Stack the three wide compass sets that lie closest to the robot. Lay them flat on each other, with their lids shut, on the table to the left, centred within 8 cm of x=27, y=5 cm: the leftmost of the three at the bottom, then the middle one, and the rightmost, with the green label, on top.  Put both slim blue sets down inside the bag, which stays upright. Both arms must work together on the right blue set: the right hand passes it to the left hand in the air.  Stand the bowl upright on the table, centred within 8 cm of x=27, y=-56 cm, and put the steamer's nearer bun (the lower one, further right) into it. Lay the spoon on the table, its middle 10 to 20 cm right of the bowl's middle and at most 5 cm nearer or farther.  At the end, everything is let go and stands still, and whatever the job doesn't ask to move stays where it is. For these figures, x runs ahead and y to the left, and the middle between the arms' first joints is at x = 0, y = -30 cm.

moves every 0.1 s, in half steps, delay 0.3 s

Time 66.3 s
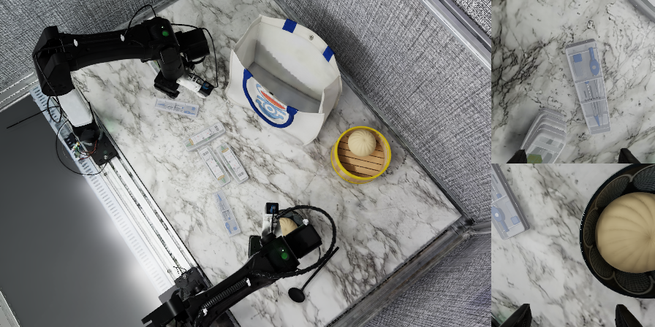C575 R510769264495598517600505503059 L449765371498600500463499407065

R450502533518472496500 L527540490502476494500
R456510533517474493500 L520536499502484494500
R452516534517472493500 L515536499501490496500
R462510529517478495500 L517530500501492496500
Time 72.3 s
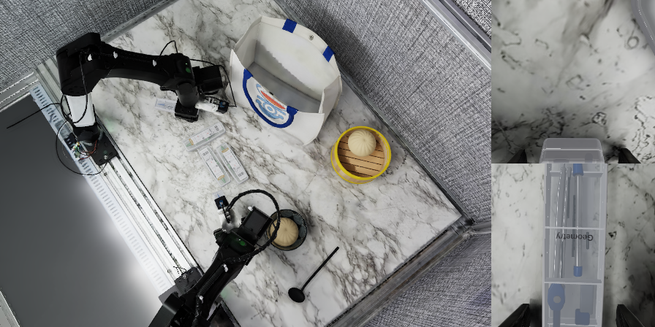C575 R491793276491595531592496538059 L456791365499600501483501402065

hold
R500502500500498500494 L500500500500502500494
R500502500500498500494 L500500500500502500494
R500502500500498500488 L500500500500500500488
R500500500500498500488 L500500500500500500488
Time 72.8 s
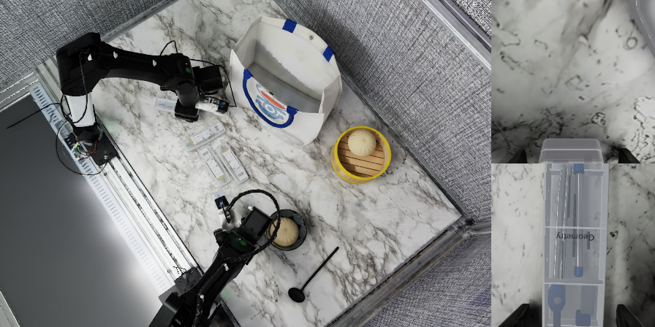C575 R491793276491595531592497538057 L456791365500600501483501402063

R500500500500498500488 L500500500500500500488
R500500500500500500488 L502500501500500500488
R500498500501500498488 L500500500500500500488
R500498500501500498488 L500500500500500500488
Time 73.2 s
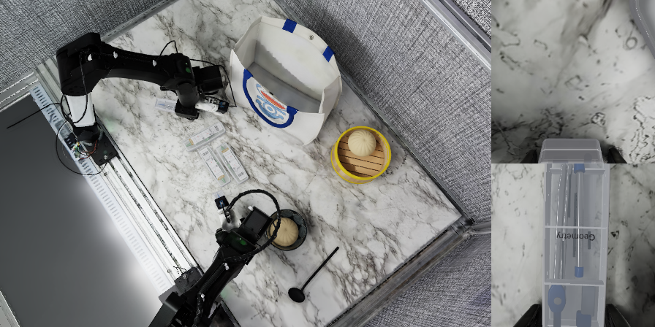C575 R491793276490595530592497538041 L456791365500600501483501402046

R500500500501498498494 L500500500500500500488
R500500500501498498494 L500500500500500500494
R500498500501498498494 L500500500500500500494
R501474498501500498504 L500468500500500500494
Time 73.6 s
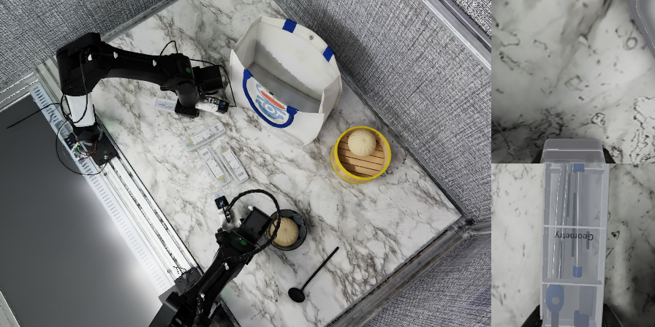C575 R491793276490595530592497538036 L456791365499600501483501402037

R501448498 L500438500500500500504
R497416508503502497500 L508394496502502494500
R498392523506506494500 L520358492505502487500
R491406531508514490500 L523350489505502480500
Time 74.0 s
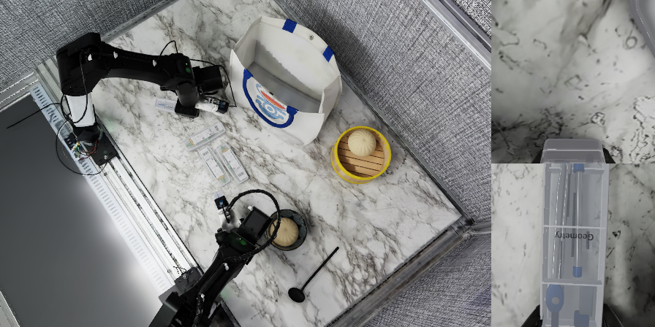C575 R490792275490595529592498538036 L455790365498600500483500401036

R485432529506520489500 L520364486505504480500
R484454528504526489500 L512384483505502485500
R499466521503524491500 L502422488503500491500
R506464532508528488500 L510420491505500487500
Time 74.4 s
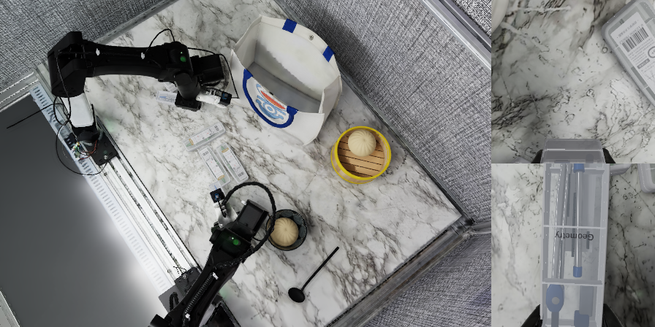C575 R488779281494593535592492537036 L461771364508600503481504402036

R509458541514530484500 L517410493506502483500
R502454554519528481500 L530390494507502475500
R510454550521524484500 L525406496506502477500
R515454554523528483500 L522408499508502477500
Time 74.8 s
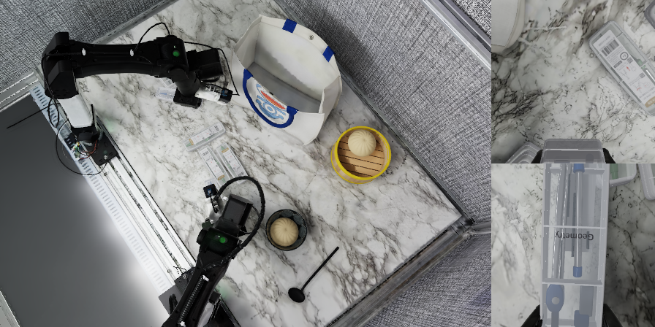C575 R484778282498594533595491530036 L462763362510599503479505402037

R513452558525528483500 L523408500508504477500
R506448566528528482500 L534394499509506474500
R511450557525526483500 L527412501509506476500
R513452560527528484500 L528418506510508478500
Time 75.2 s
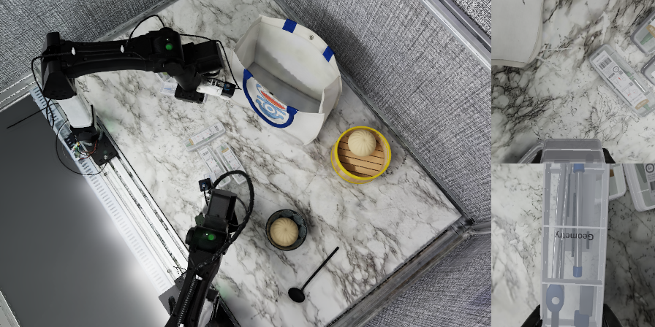C575 R482776286506593536596485522036 L467752361519598505478509403037

R510454561527528484500 L529420508510508478500
R505452568529528483500 L543402511512510472500
R511452559526524486500 L537424509510508478500
R512450562530526487500 L537434509509510480500
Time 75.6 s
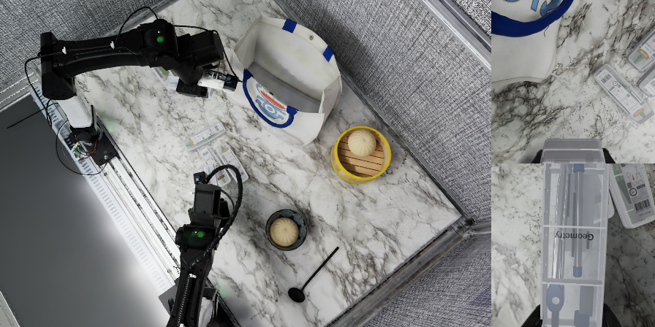C575 R479774291514591540597479514036 L472741361530595506476514404037

R509448565531528485500 L541436510509510480500
R500448570533528484500 L550420514511512474500
R506448561530524487500 L541432510509510476500
R509446563534526489500 L541430510509510476500
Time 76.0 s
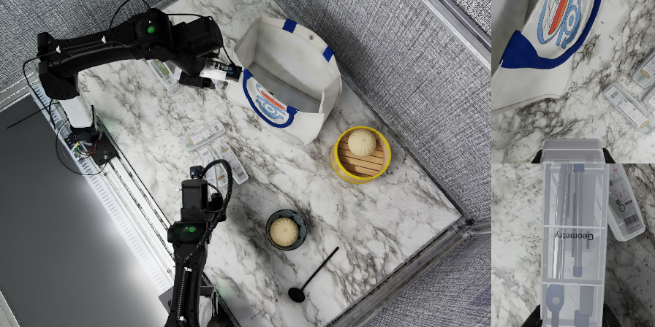C575 R478773295521588543596474505036 L478731363540591508474520405037

R507444564536528488500 L548430513508510473500
R498442570537528486500 L563416518510510467500
R504444561534524489500 L547432517508506473500
R507442562536526489500 L551434518506506470500
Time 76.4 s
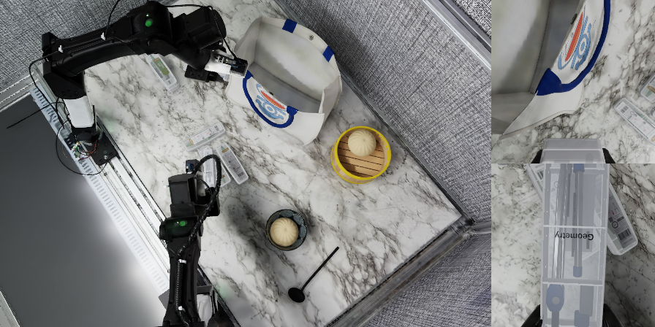C575 R475772300528584547595470497036 L485723364550586509472526408037

R507442564538526490500 L558432521505506468500
R498442570538526488500 L575420527505508462500
R502444560536522489500 L560432523506506466500
R502440560538524490500 L563440525502506465500
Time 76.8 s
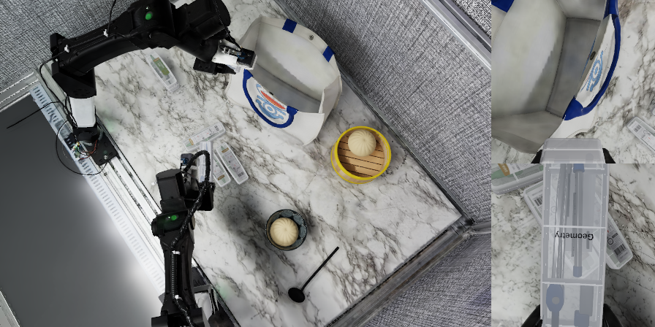C575 R473770305535579551593466488036 L492716366559580508472530409037

R501438562539526491500 L569444527499506461500
R497438567540526489500 L588440534499506455500
R497440563539524491500 L595460538494504457500
R501440556539524491500 L595476538491504461500
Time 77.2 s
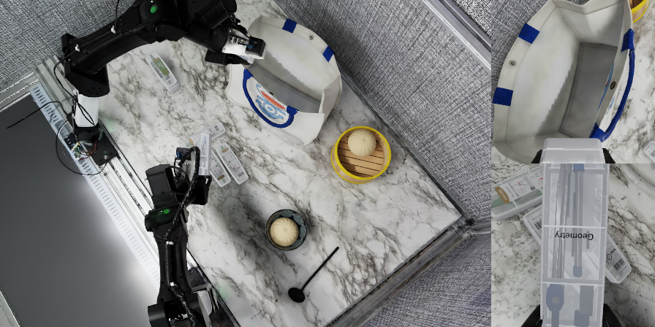C575 R471769310541573554591464480036 L501711369568573507473533409037

R503440552537522492500 L591484537488504462500
R505442544532518494500 L582502533485504471500
R508446537529516496500 L571520527486504480500
R511448527525514496500 L565534525485504488500
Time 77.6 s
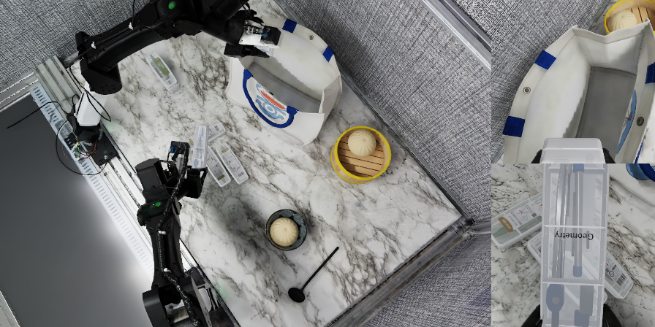C575 R469767316547567558588463471036 L513714375576565502476532408037

R510452525522512497500 L545510516490502488500
R508456524520510497500 L533508514494504492500
R508456524520510497500 L521512512498504495500
R506456524518510496500 L523530513500506500500
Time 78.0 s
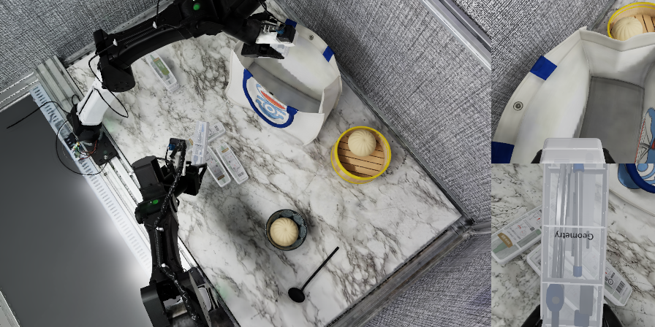C575 R469766317549564559587463467036 L522726379575566496474523406037

R507456522518510496500 L517526512
R507456522518508496500 L513540511504506506500
R509458522518508496500 L507544511506508508500
R510458520518508496500 L505554510507510509500
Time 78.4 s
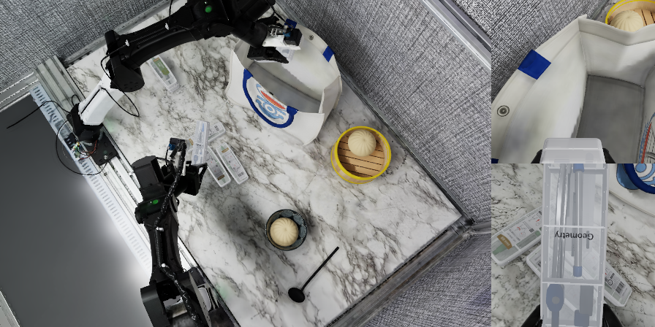C575 R469766318549564559587464467036 L524733379573568493472520406037

R510458520518508496500 L505536510507508505500
R510460520517508495500 L501544509508510507500
R510460520517508495500 L502554511511510510500
R510458520517508495500 L500576511511512517500
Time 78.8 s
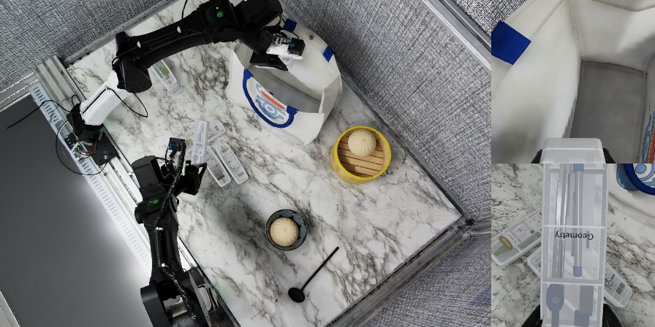C575 R469766318549564560587464467036 L524743379566574491467518407037

R510460520517508495500 L499564510510508514500
R510460519517508495500 L497564509510510514500
R510460520517508495500 L495554509512512513500
R510460520517508495500 L495560507514512515500
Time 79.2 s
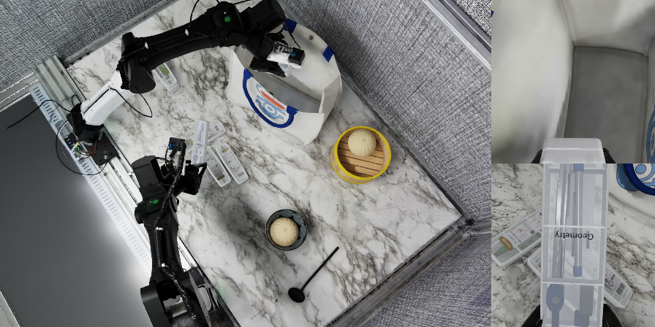C575 R469766318549564560587464467036 L523754380558580489460516410037

R510460520517508495500 L495554507512510513500
R510460520517508495500 L495546507511510510500
R510460520517508495500 L497530508512510508500
R508462518516508497500 L498530506510508508500
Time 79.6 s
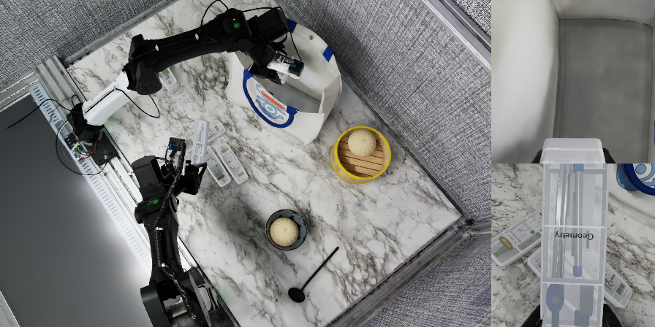C575 R469766318549564560587464467036 L522765380550586488454514412037

R506472513511506498500 L499534504510508508500
R504484506507504498500 L497528503508506507500
R504492501 L499520502507506505500
R502492501 L499520502507506505500
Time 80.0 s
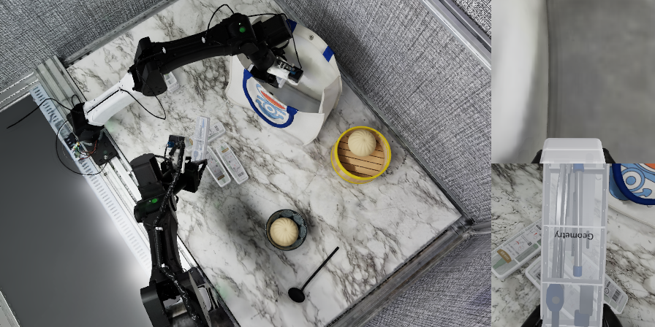C575 R469762320552559562586465462036 L521771381545589489450514414036

R501494503 L501516503508506503500
R501494503 L503508503508504501500
R501494503 L503506503506504500500
R502494501 L503510503506504502500
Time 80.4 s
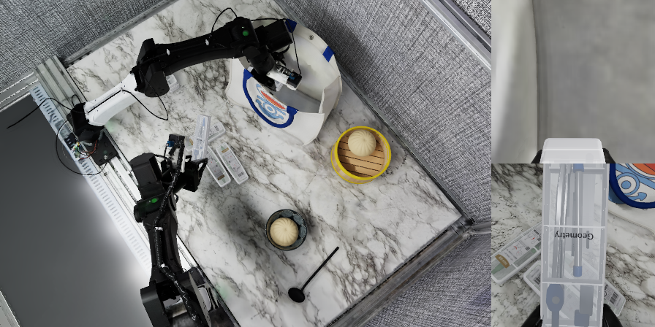C575 R470761320552559562585464462036 L520775381541591489448513416036

R502494501 L503508503506504502500
R500494500 L503504503
R500494500 L504494501
R500494500 L503492503
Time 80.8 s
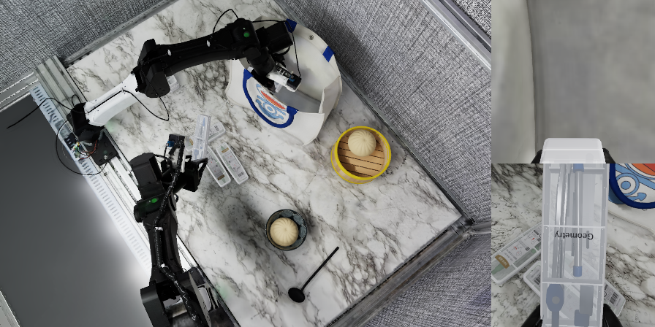C575 R470761320552559562585464462036 L519777381539591489446513417036

R499496502 L506492502
R499496502 L508492503504502495500
R499496502 L508492503
R499496502 L508492503
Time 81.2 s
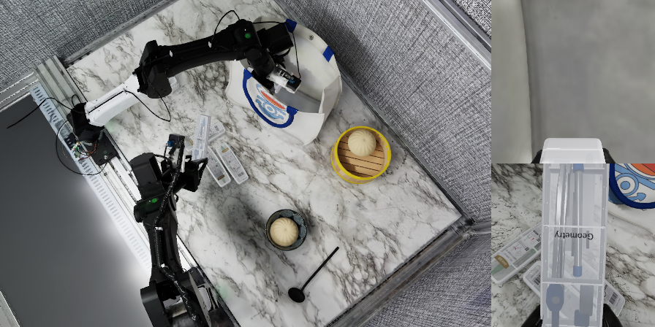C575 R470761320553558562585464461036 L519777381538592489446513417037

R499496502 L506490502
R500496500 L505490504
L505488504
L503486503
L504486501
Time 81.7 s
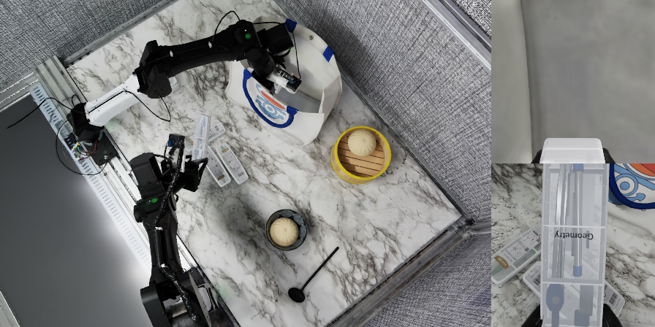C575 R470761320553558562585464461036 L519778381539592489446513417036

L503486503503500497516
L503486503503500497516
L503486503503500497511
L503486503
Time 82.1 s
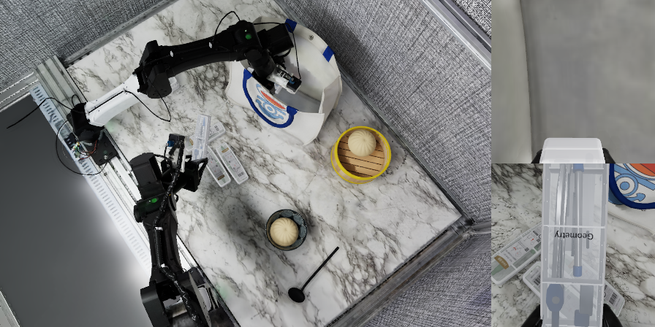C575 R470761320553558562585464461036 L519778381539592489445513417041

L503486503
L503486503
L509464505505500491500
L513442507505502485500
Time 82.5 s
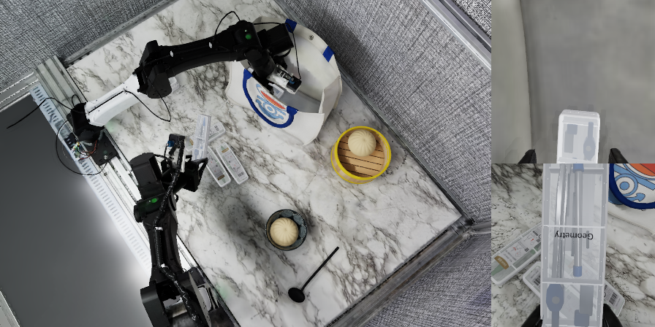C575 R470761320553558562585464461036 L519778381539592489445513417051

L520404509509502474500
L528366512512504462500
L534324512516504450500
L533342510514504456500
L533338510514504454500
L528342510514504454500
L526324511514504450500
